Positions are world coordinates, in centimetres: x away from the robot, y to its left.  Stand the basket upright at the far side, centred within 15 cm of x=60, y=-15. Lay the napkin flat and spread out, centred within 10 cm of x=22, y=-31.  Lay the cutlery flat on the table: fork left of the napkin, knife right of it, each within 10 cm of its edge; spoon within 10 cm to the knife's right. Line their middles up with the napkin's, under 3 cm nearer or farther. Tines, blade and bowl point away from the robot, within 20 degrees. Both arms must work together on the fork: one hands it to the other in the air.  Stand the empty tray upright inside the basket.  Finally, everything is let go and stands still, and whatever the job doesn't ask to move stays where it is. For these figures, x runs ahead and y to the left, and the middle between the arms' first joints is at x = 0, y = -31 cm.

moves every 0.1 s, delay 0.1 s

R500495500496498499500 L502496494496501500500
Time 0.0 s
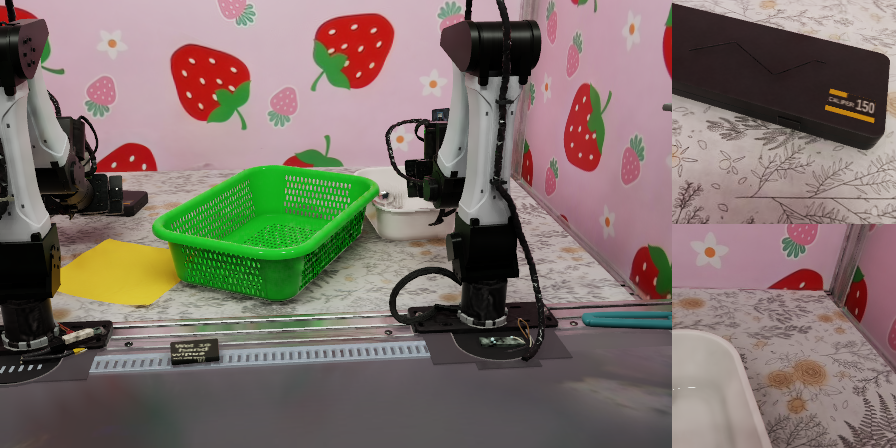C521 R552601574521519596597485482096 L389613560485550585598498518096

R500491500492497498500 L503492489492502501500
R497483501486494497500 L506484480486504502500
R493482503482492496500 L508478476482505502500
R485496503475489494495 L510478471477507503500
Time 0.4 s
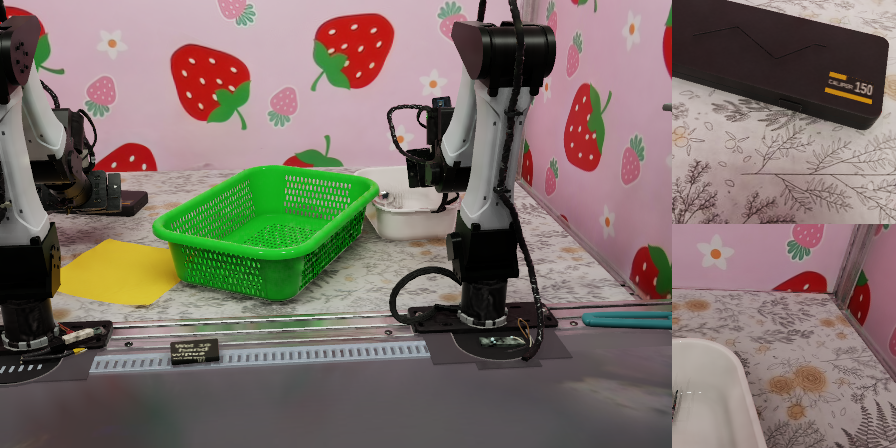C521 R552594574518522596598483486096 L390610556486556582598500517096

R480512501469487493495 L512485464473508503500
R475521499467485493494 L514492457469510502495
R473519497468484493500 L515494453467510502495
R470513497471483495494 L515491452468511501500
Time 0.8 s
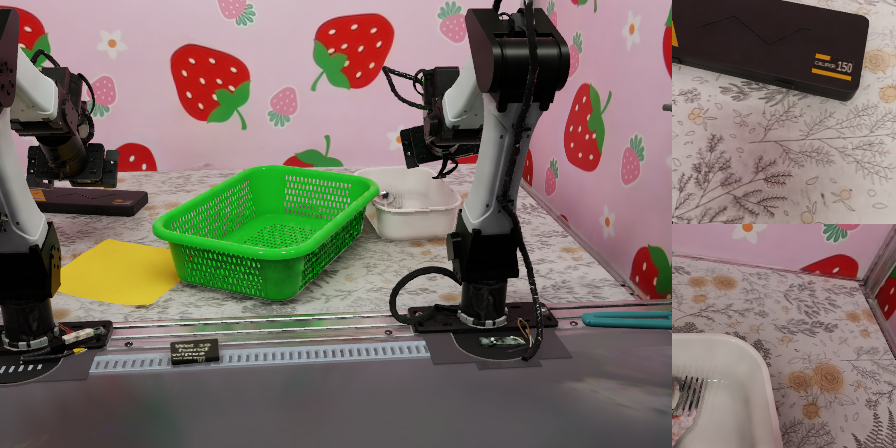C521 R547591578509542590597476501090 L392600549488570570599505512093

R468512497472482495500 L516488452469512500500
R469513497473481496494 L516486450469512499500
R468512496474479497500 L516485450470512499500
R468509495476478498494 L516485450470513498500
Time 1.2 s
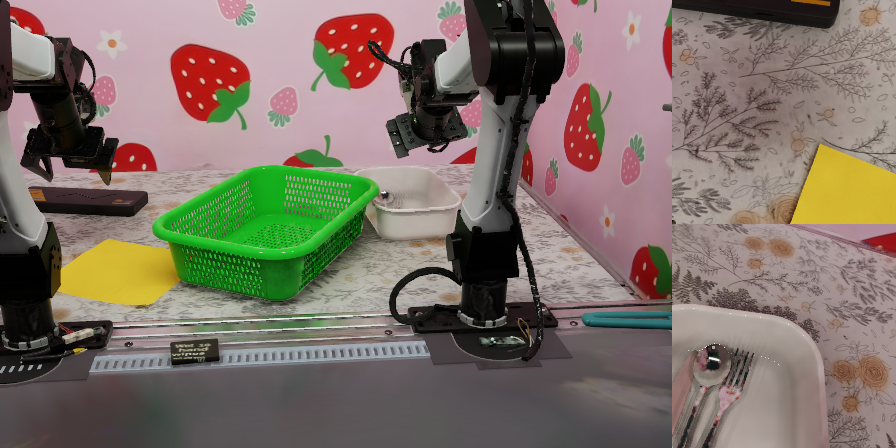C521 R539590580498561579594475522082 L395594540494586551600507502092

R467507495477477499500 L515487449469512497500
R466505494478476500494 L514490454472511497495
R466505494479476501500 L513492458476510497495
R466504493480475502495 L510496467483508498500
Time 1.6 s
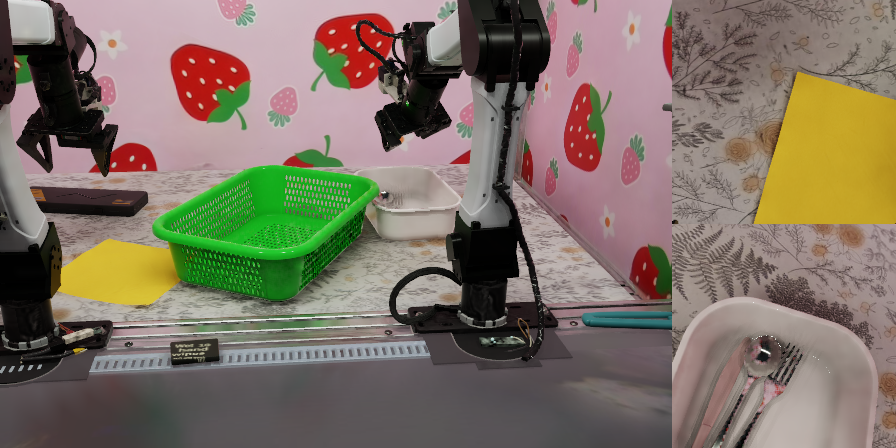C521 R530589583482576562586482547074 L399587529500596529599503490088

R465504492480474503500 L508499476488505498500
R465503491481474504494 L506499484492504498500
R465502490482473505500 L505498490495503498500
R465502489482473507494 L505497493496503499500
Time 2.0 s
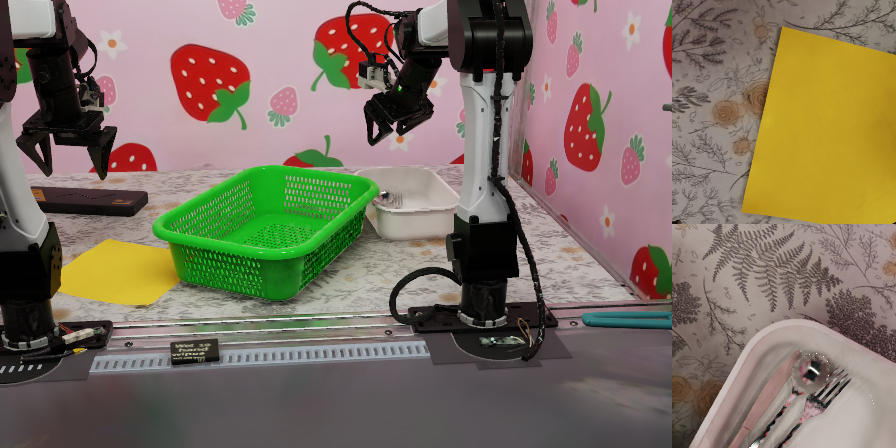C521 R522588586470583547576491565068 L399588525501598522599502487088

R466501488483474508500 L504497494497502499500
R473502486486479507500 L504497494497502499500
R477503483488482506500 L504497494497502499500
R479502483489484506500 L504497494497502499500
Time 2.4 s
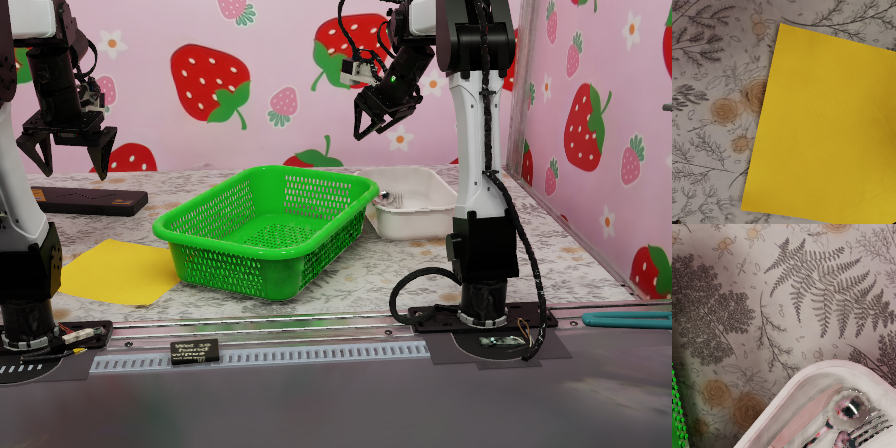C521 R514588588457585531561502579064 L400588525501598521599502487088

R479500487490485506500 L504497494497502499500
R480501488491486506500 L504497495497502499500
R483502487491489505500 L504498496497502499500
R485502486491489505494 L503499497
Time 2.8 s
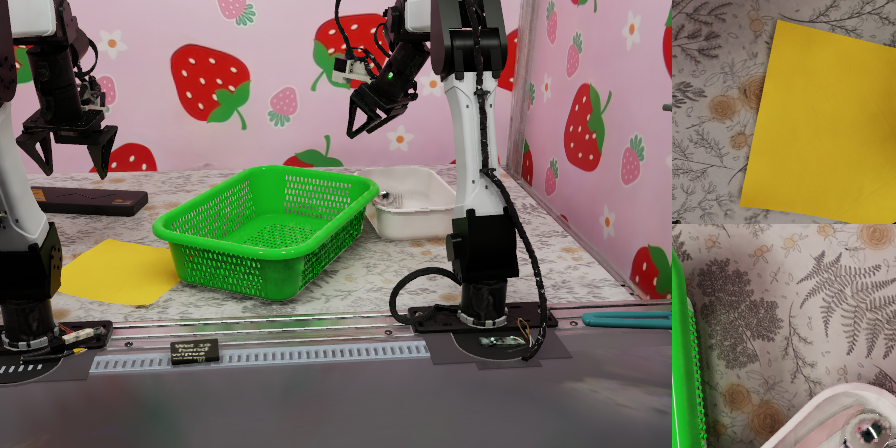C521 R511587588451585522552508585064 L400587524502598520599501486088

R484501488492489505494 L502500497
R484500488492489506500 L502500497
R486501487492491505500 L502499498
R489502486493493504500 L502499498
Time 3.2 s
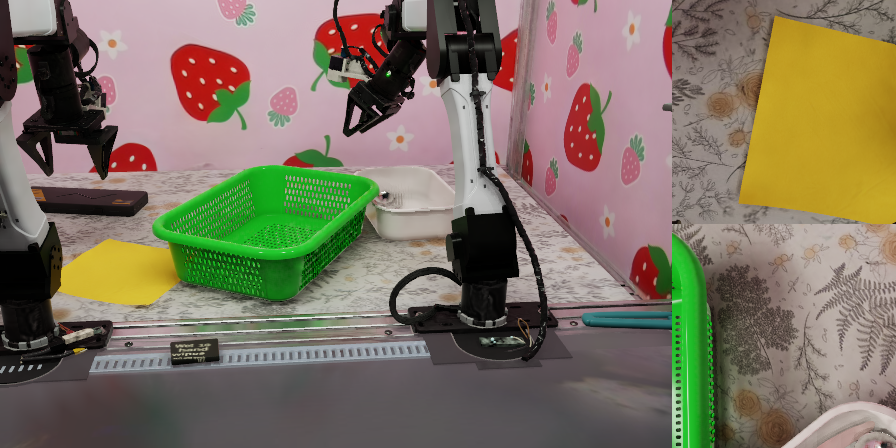C521 R508586588447583516545512589058 L400587524502598519599501486088

R491502486493495503500 L502499498
R492502487494496503500 L502499498
R492502489494497502500 L502499499
R492502489495497502500
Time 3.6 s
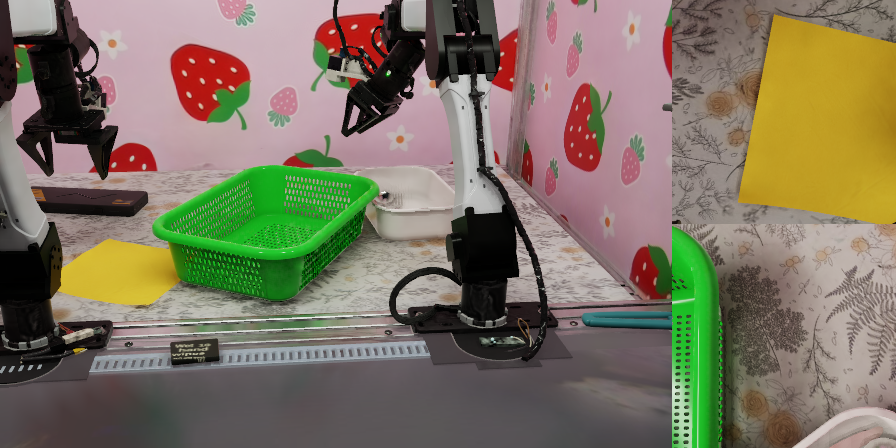C521 R507586588446583513543514589058 L400587523502598519599501486088

R492503489495497502500
R493503490495497502500
R493503490495497502500
R493503490495497502500
R493503490495497502500
R493503490495497502500
R494503491495498502500
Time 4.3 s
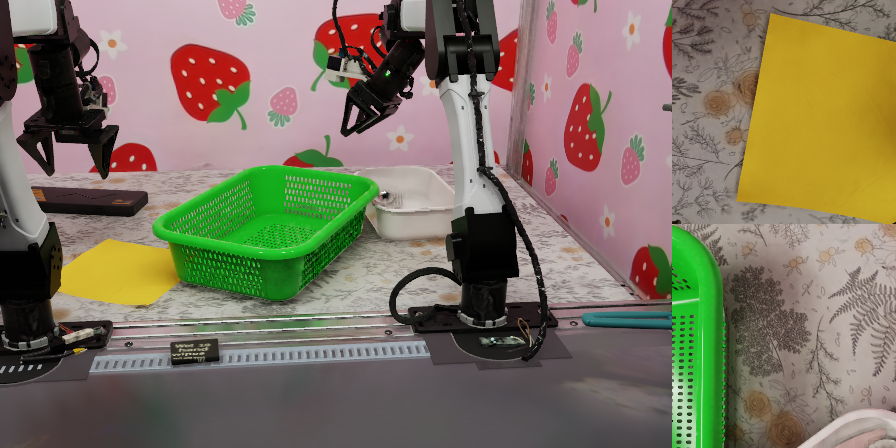C521 R507587587445583511541515590058 L401587523503598518599500485088

R496502493496498501500
R498500496
R499499498
hold
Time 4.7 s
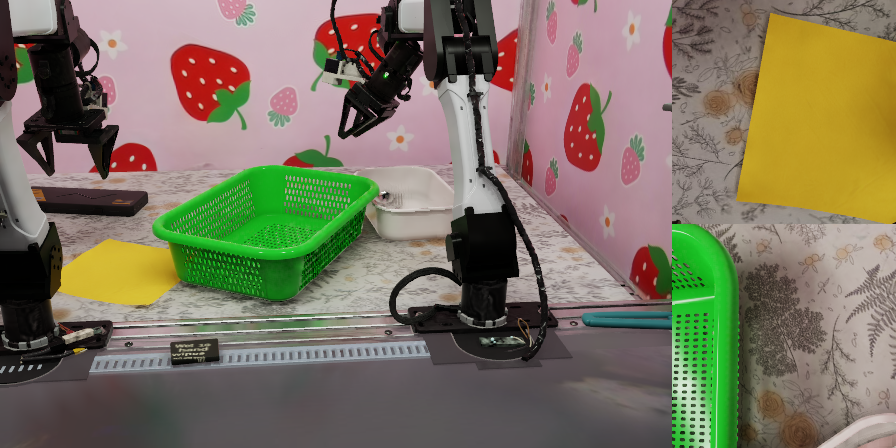C521 R506587585445583508540518590058 L401587523503598518599500485088

hold
hold
R498507490
R496514480
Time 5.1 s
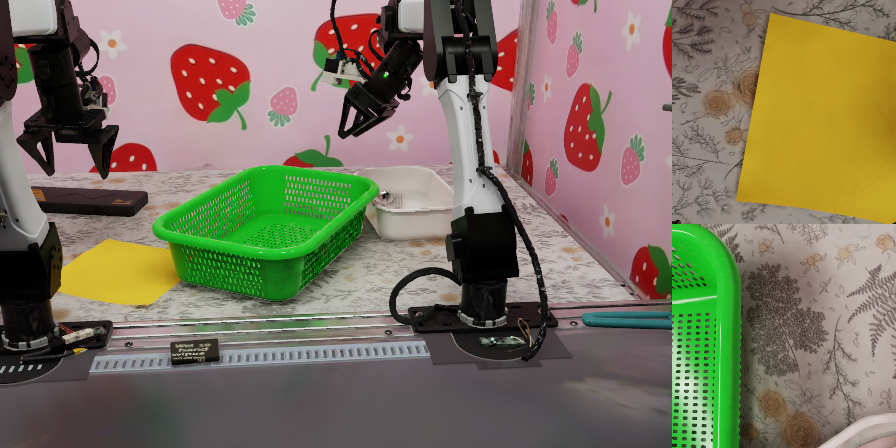C521 R506587585444583508540518590058 L401587523503598518599500485088

R493523471
R491518472504502501500
R492502487508503502500
R491501501509503502500
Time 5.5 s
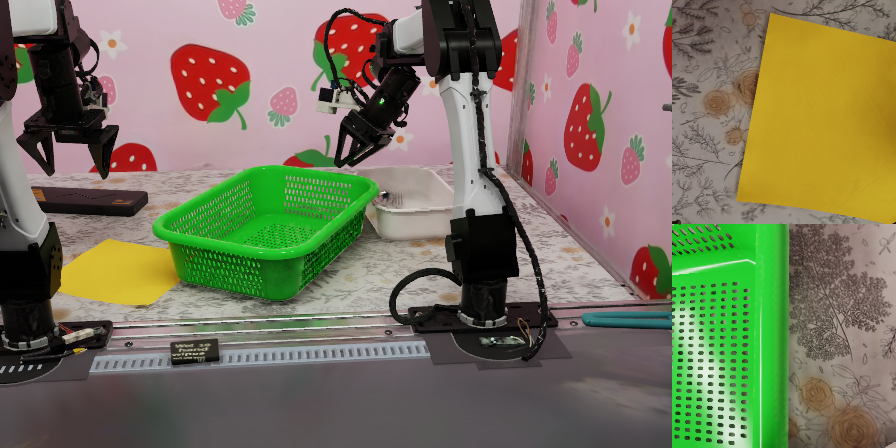C521 R504599573445584499538525589058 L401587523503598518599500485088

R489505509509504502500
R488513507506504501500
R488515506505503500500
R490511509505503500500
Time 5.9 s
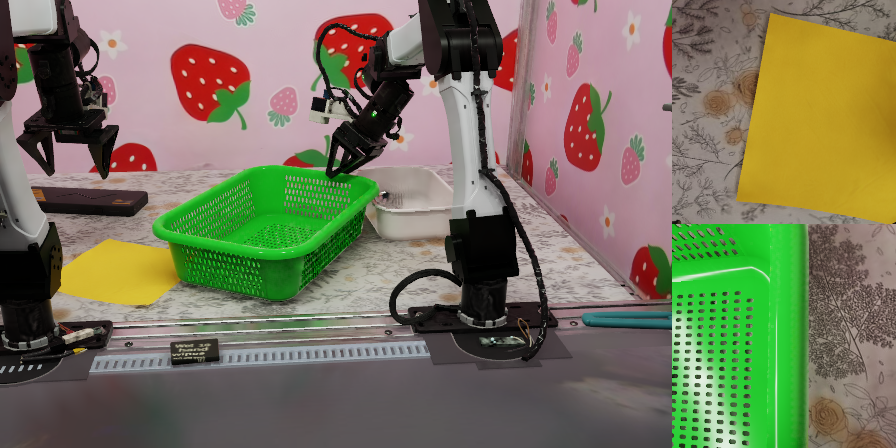C521 R499603572444583503537522590058 L401587523503598518599500485088

R492512510504504500500
R497513508503504499500
R498515506501504498500
R499514505501504498500
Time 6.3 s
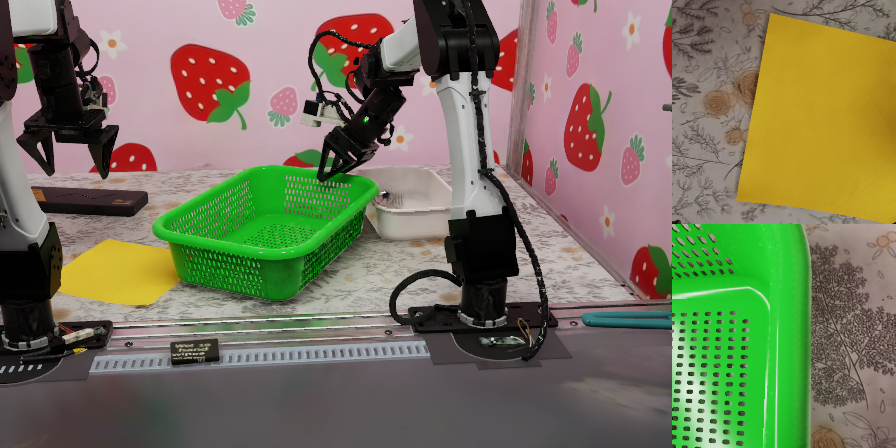C521 R496605574442582505537520591058 L401587523503598518599500485088

R499514505501504498500
R499514505501504498500
R499514505501504498500
R499514505501503497500
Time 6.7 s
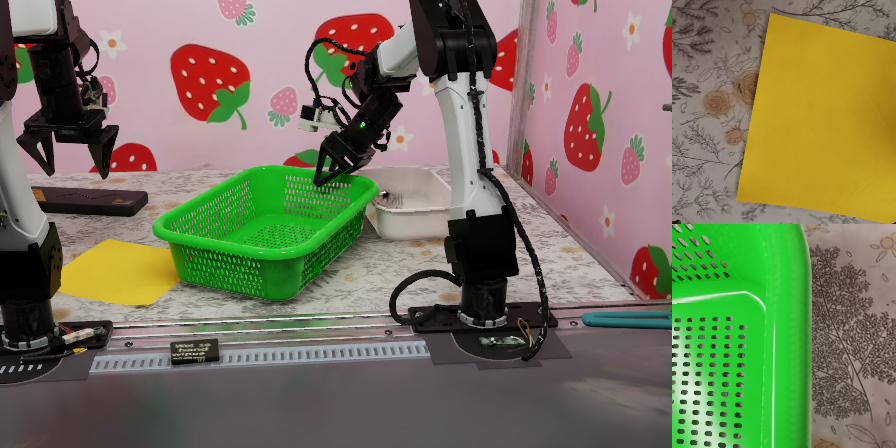C521 R494607574442581506537520591058 L401587523503598518599500485088

R500513504501503497500
R502511504501503497460
R503508504501504498460
R504507504501504498462
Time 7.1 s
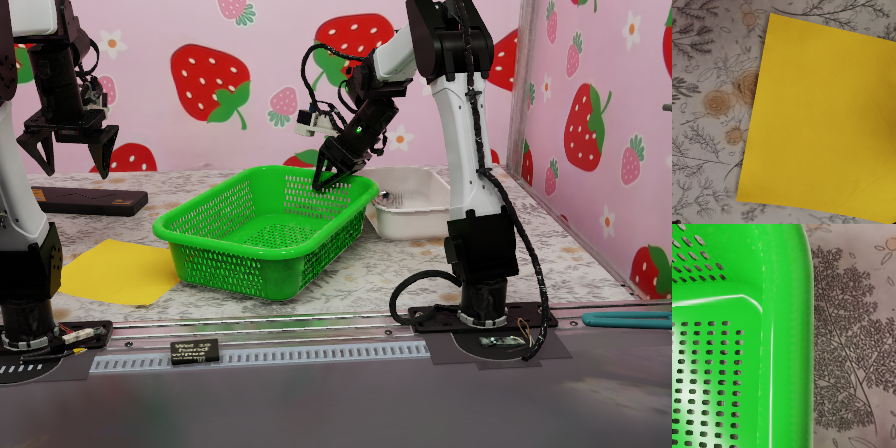C521 R493609574442581506537520591029 L401587523503598518599500485088

R505507503501504497481
R505507503501504497484
R505507504501504497484
R505507503501504497484
R505507503501504497490
R505507503501504497490
R505507503501504497490
R505507503501504497490
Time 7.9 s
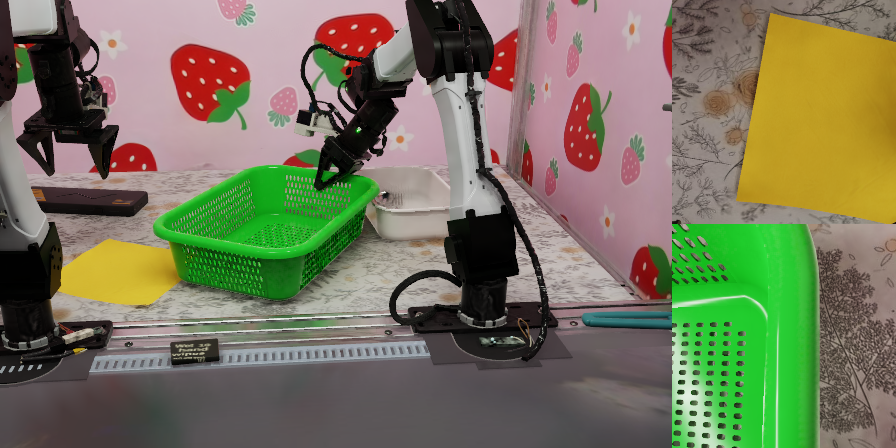C521 R493609575442581506537520591017 L401587523503598518599500485088

R505506503501503497490
R505506503501502497490
R505506502501502497490
R505506502501502497490
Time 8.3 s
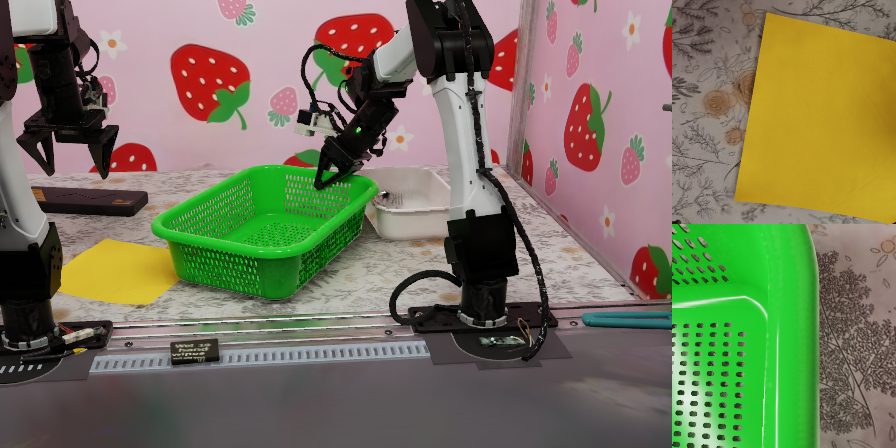C521 R493609575442581507538520590017 L401587523503598518599500485088

R505494502501502497490
R504482501501501497490
R503467501500501497490
R501453502501501497490
R499458500
R500465503498506499490
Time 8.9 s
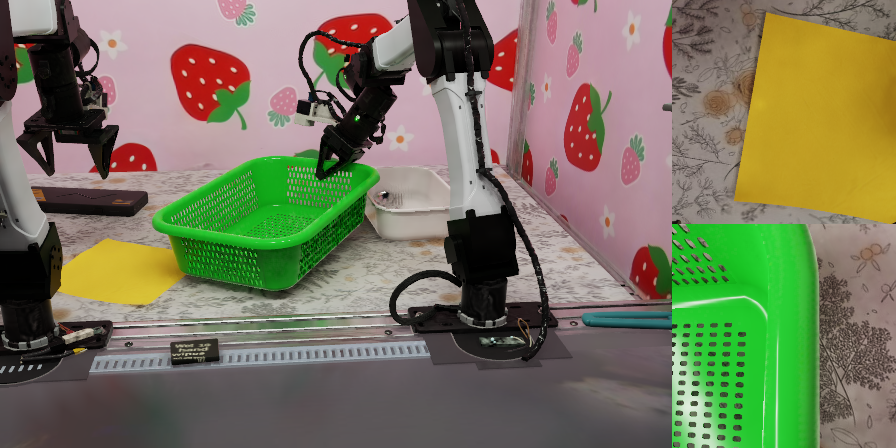C521 R493603577445583509540516590017 L401587523503598518599500485088

R502471506495513498490
R502473516495520498490
R502480523495525498490
R503491525494528497490
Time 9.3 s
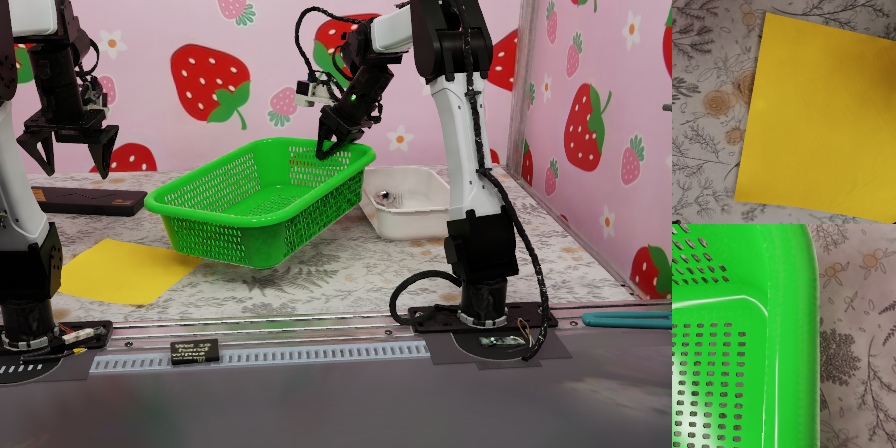C521 R494595583451585517552514584017 L401587523503598518599500485088

R504496526493529497490
R504494528496530499490
R504489530498530500490
R504487532500531501490
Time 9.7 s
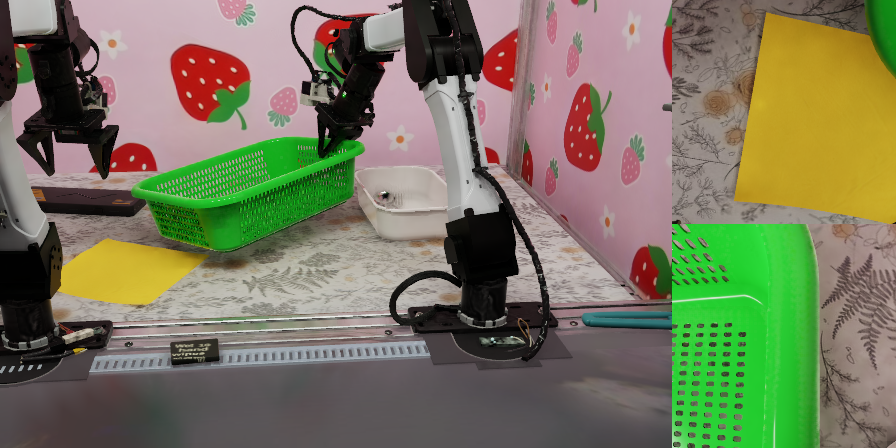C521 R495598590462590523574514566017 L401587523503598518599500485088

R502485535502531502490
R502486534503531503490
R502485534505530504490
R502484536506530505490
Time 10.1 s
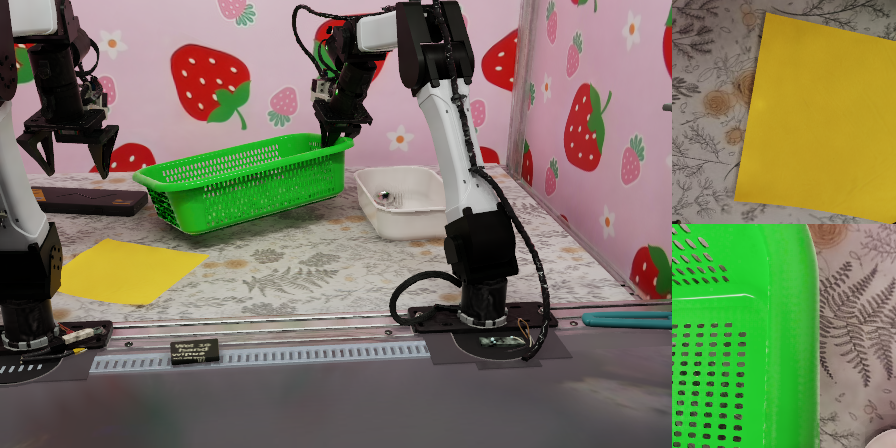C521 R496598598471590532588512546017 L401587523503598518599500485088

R502482539508530506490
R503481541510531506490
R503481541511531507490
R502491538512527507490 L507508498499502501500
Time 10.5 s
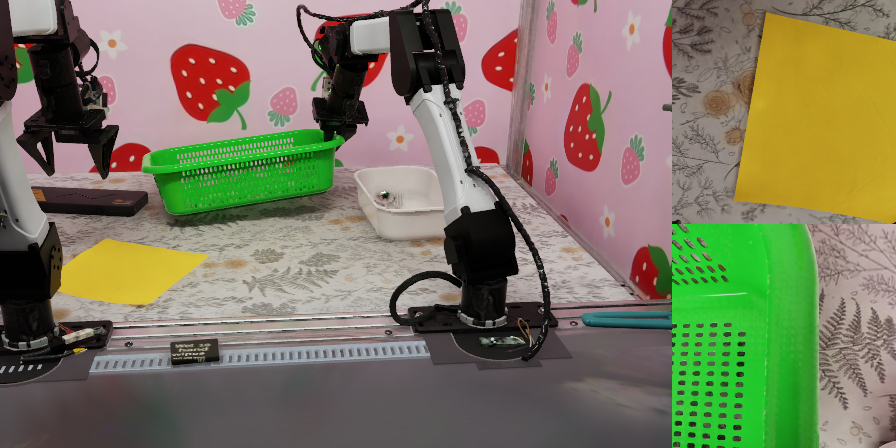C521 R497599606481590540597512520017 L401587523503598518599500485088

R502501535512523507490 L514516496497505501500
R501508527511516506490 L522527494494507502500
R499513520510510505490 L524536491491507504500
R500512516508507503490 L521535492492506504500
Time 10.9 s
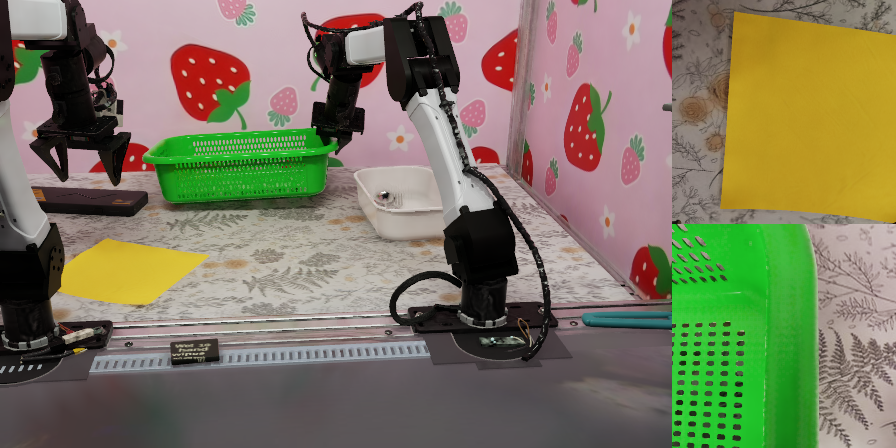C521 R497604612485587547599516503017 L407591522504599515597499476088

R502508513507505501490 L521535493492506504500
R504505510506503499490 L520534494493505504500
R505505509505503498490 L521534494493506505500
R506506507504503498490 L517537493494504504500
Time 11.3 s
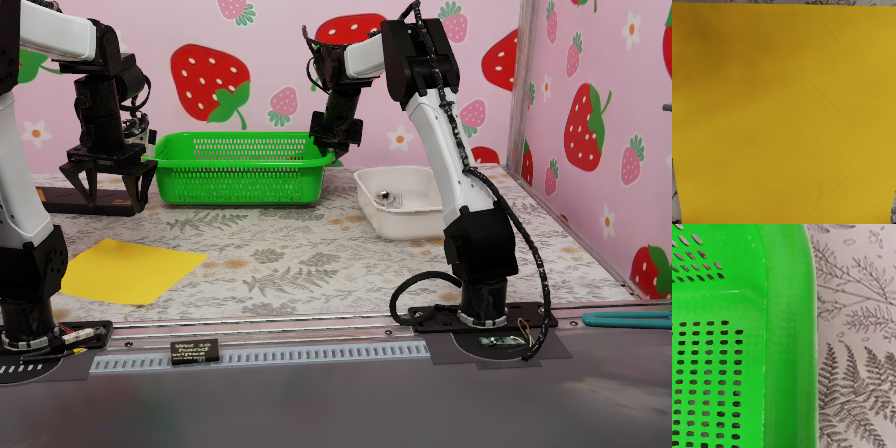C521 R496608614483584551598519500017 L416601521503600506594499465088

R506507505502502497490 L513536494495503504500
R506508504502502497490 L509534495496502504500
R506509502501502497490 L506527497497501503500
R506508502501502497490 L501523497499499503500
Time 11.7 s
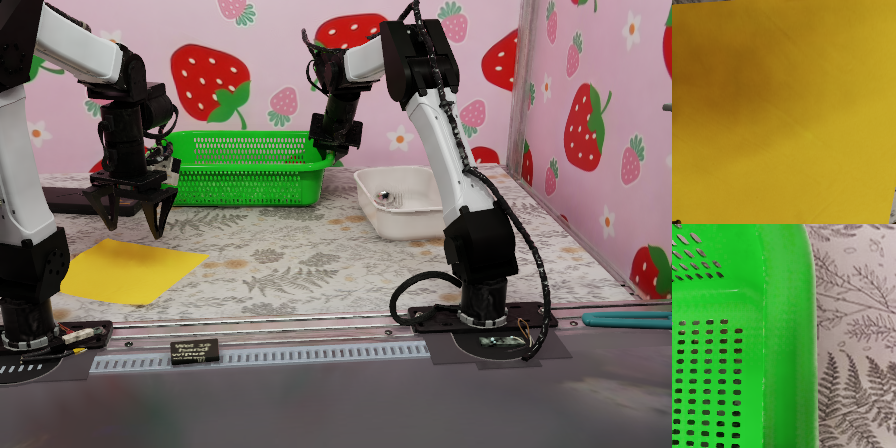C521 R496609615484583553598519500017 L422610519502600500591498459088

R506508501500502497490 L497521497499498502500
R507508501500502497490 L495520496499498502500
R507508501500502497490 L495518496498498503500
R507508501500502497490 L495517496499498503500
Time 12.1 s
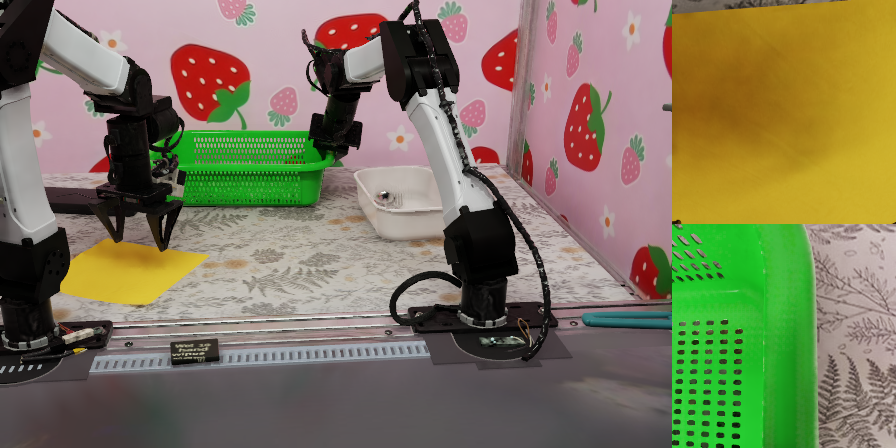C521 R496609615484583554598519500017 L423616520502600500591498458088

R507505501500502497540 L494513495499498503500
R506502500500502497540 L494510494498498503500
R506498501500502498529 L494507494498498503500
R505496502 L494507493498498503500
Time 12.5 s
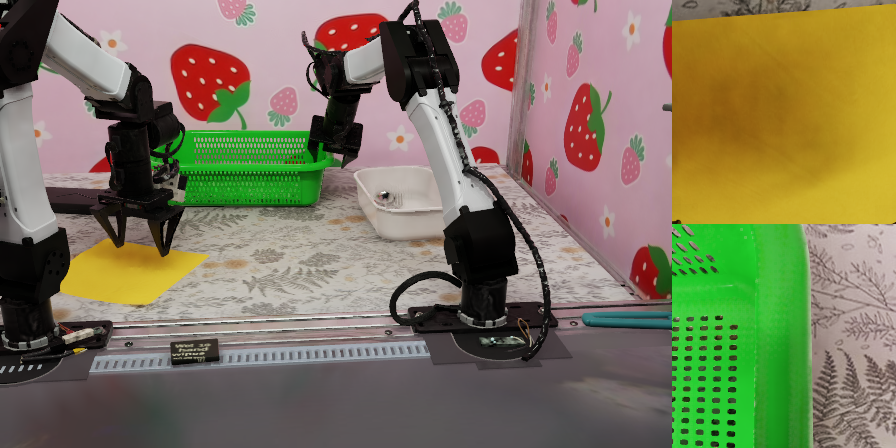C521 R496610615484583553598518500055 L424617520502600501591498459088

R505495503 L494506493498498503500
R504494504 L493506493498498503500
R504494504 L493506492498498503500
R504494505 L493506492498498503500
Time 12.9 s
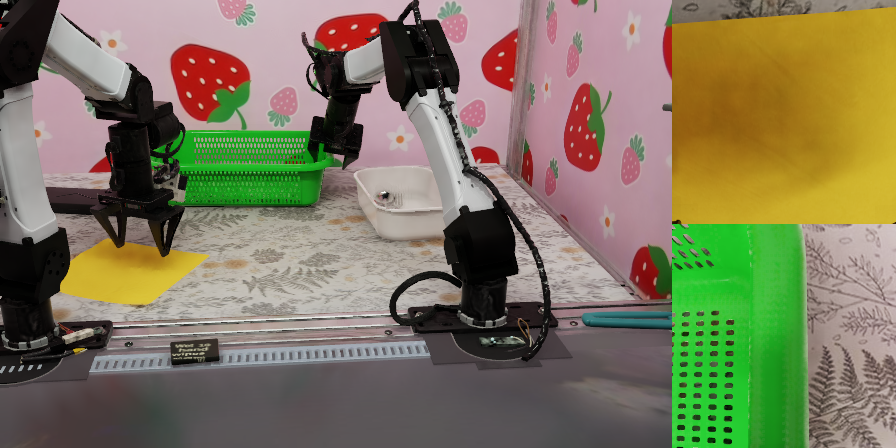C521 R496610614485584552598518500056 L424617521502600501591498459088

R504494505 L493506492498498503500
R504494505 L493506492498498503500
R504494505 L493506492498498503500
R504494505 L494504494498499502500
R504494505 L496502497
R504494505 L498500499
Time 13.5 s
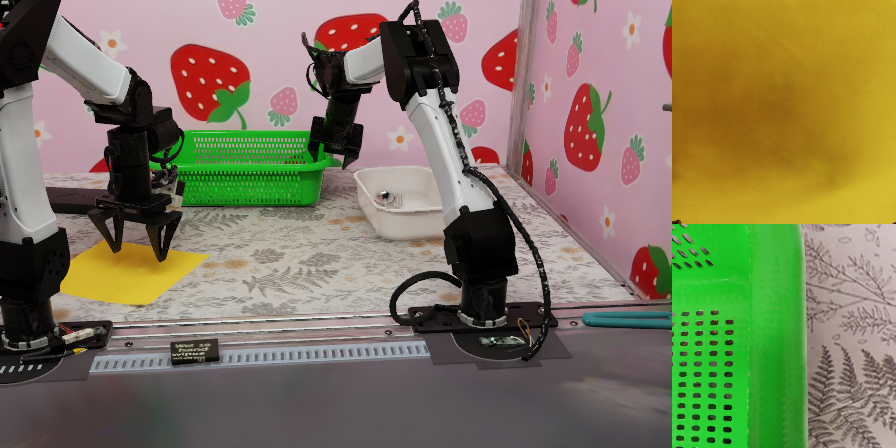C521 R496610614485584552598518500056 L423619519500600499591499460088

R503494505 L498500499
R502494504 L498500499
R501495503 L498500499
R502497502 L498500499
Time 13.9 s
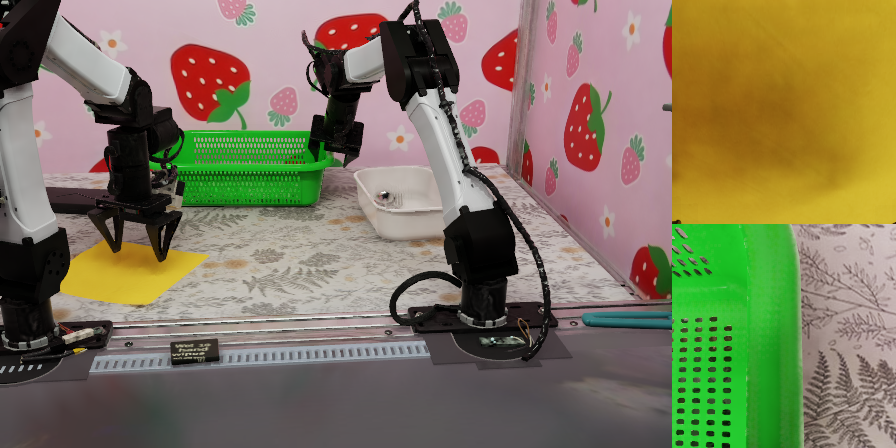C521 R497609615486583553599517499056 L423619519500600499591499460088

R502498502 L498500499
R501498502 L498500499
R501497502
R501497502
R501498502
R501498502
R501498502
R501498502
R501498502
R501498502
R501498501
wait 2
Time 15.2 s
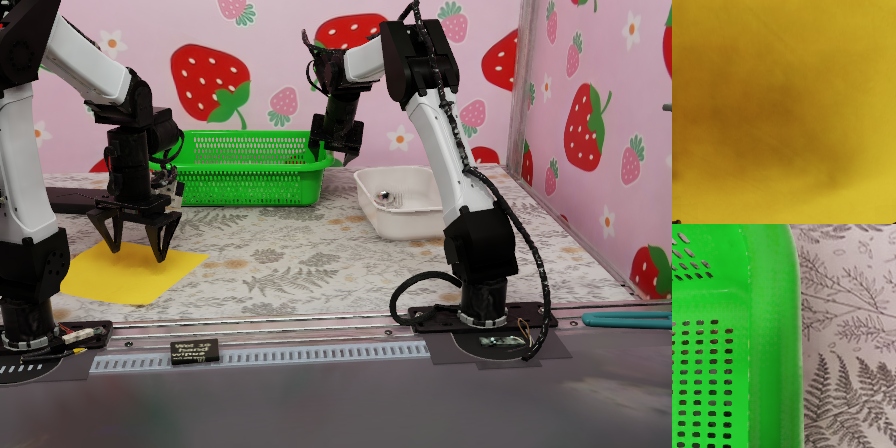C521 R497609615486583554599517499056 L422619519500600499591499460088

hold
R503486500 L500508500
R505473500 L500516500500499500500
R508460498 L501518501
R512453495500499499500 L502516505
R516452491 L503513507
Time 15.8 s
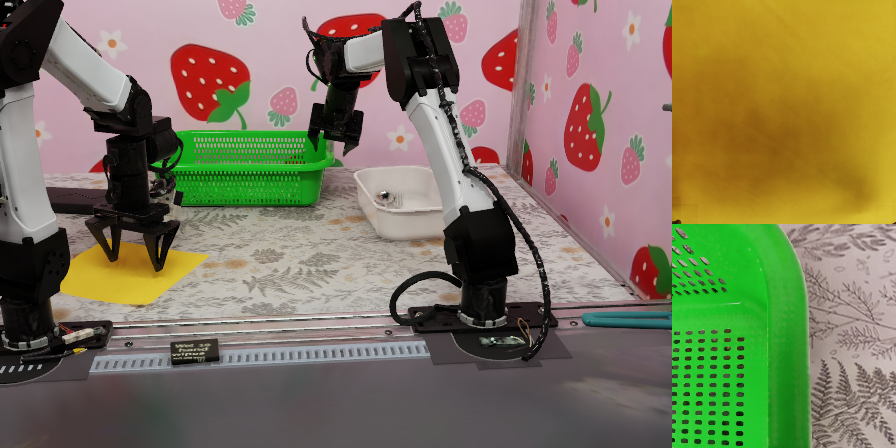C521 R497603616486583554598517499056 L422623517499600497591499460088

R514460491 L503509507
R519468479499496498492 L502508506
R524475468498494496492 L502509505
R529477460498493496495 L501510504
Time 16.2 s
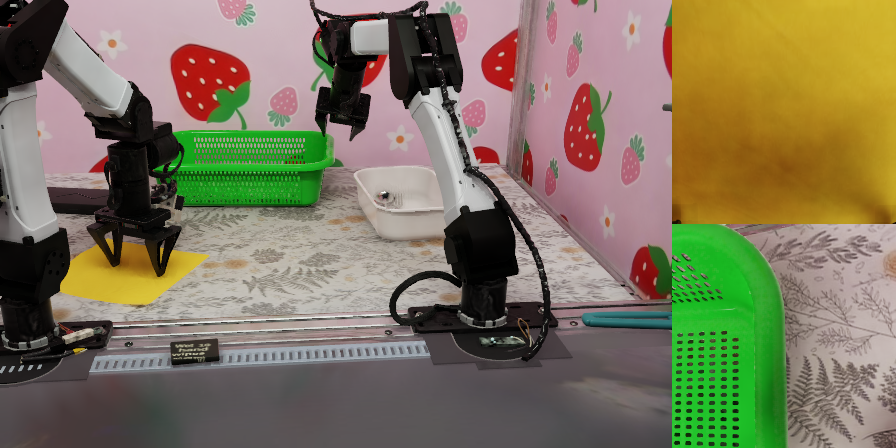C521 R501596614488584552599515498050 L422625517500600498591499460088

R522476471500494497500 L501509504
R520480471500493498492 L501509504
R521487469500492497492 L502512504
R525493461498491497495 L501514503
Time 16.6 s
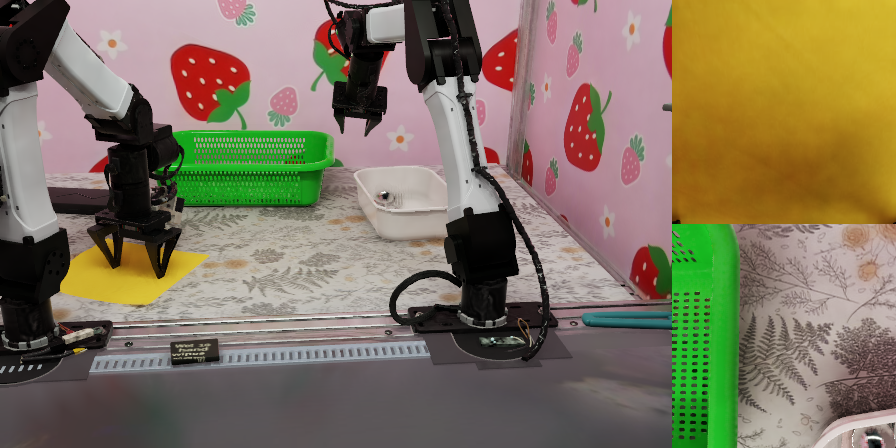C521 R510592604490586549599511501043 L422625517500600498591499460088

R520488472500492498500 L501514502
R518484475502492499491 L501514502
R519487471501491498492 L501514502
R524492462499491497500 L501514502
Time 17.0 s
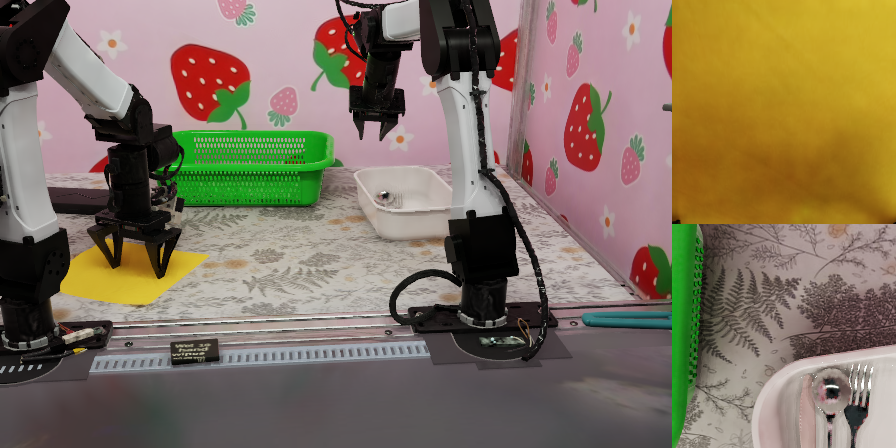C521 R518591593492589545600506506032 L422625517500600498591499460088

R519491471501492498500 L501514502
R518490471501492498492 L501514502
R517493471500492498492 L501514502
R517495471499492498495 L501514502
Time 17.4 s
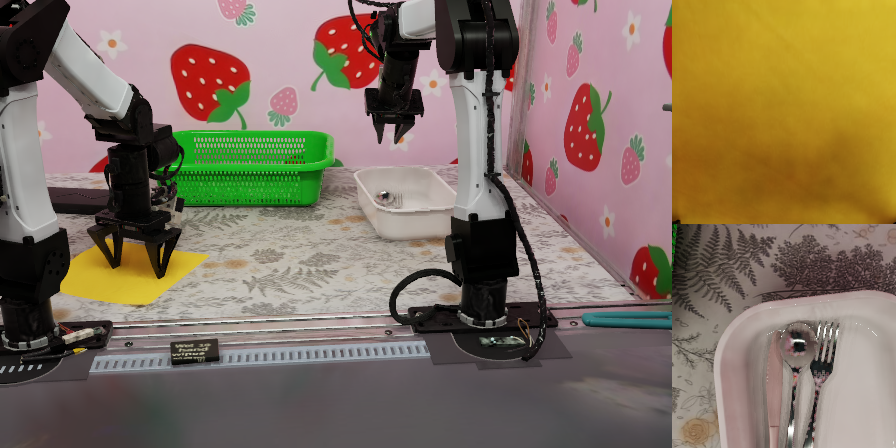C521 R525590585493589544599503509027 L422626517500600498591499460087

R516495474499493499500 L501514502
R512496477499493499500 L501514502
R509498478498493499500 L501514502
R507499480498494500500 L501514502
